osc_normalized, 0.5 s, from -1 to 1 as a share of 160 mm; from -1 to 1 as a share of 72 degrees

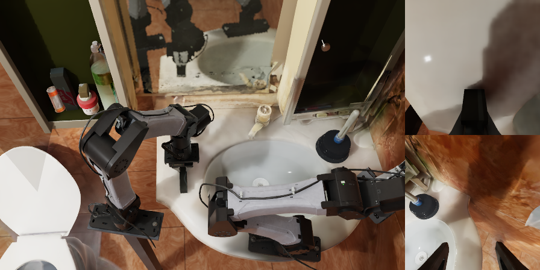R 97 -406 251, 49 -56 -67, -75 -67 0, 58. L 187 93 21, -14 -2 -99, 20 -98 -1, 16. Camera -271 -38 1051, 49 8 -87, 15 -99 0

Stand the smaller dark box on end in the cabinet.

[0.000, 0.000, 0.000, 0.000, 0.000, 0.000, -0.26, -0.038, 0.236, 0.586, 0.029, -0.121, -0.032, 0.79]
